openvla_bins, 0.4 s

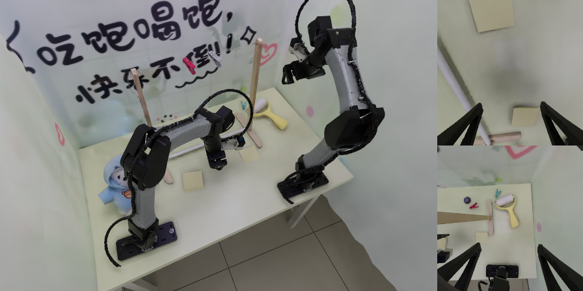R 281 -244 886, -17 16 97, 94 -28 21, 93. L -7 50 952, 11 53 84, 23 81 -54, 88. Camera 878, 0 -58 -81

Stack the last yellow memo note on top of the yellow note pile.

128 128 128 128 128 128 255 167 113 141 131 133 112 244
